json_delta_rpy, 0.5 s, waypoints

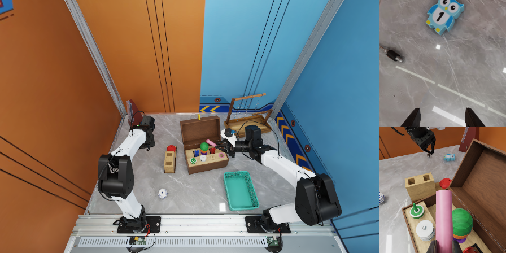R 324 -81 197, 28 89 -35, 95 -31 -3, 16. L 384 336 113, 31 33 -89, 33 -92 -23, 46. Camera -127 59 879, 65 1 -76, 0 -100 -1

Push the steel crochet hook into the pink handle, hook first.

{"right": {"position": {"x": -0.1, "y": 0.0, "z": -0.2}, "grip": 0.00}, "left": {"position": {"x": 7.7, "y": 101.0, "z": -47.6}, "rotation": {"roll": -5.1, "pitch": -16.7, "yaw": 50.3}, "grip": 0.50}}
